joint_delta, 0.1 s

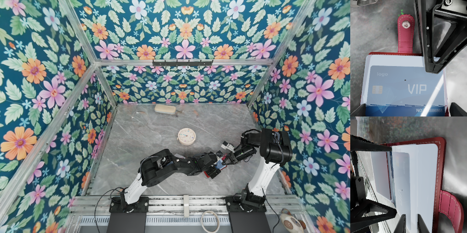R joints -15 116 55 -64 -44 -52, 217 -245 22, -23 77 -59, 27 -54 -80, 13. L joints -67 123 69 9 -3 -7, 211 -177 19, 32 -63 -71, -87 -49 5, 93. Camera -110 62 911, 62 0 -78, 0 -100 0

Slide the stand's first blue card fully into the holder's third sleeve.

R505503499506504496499 L493468524424469374486
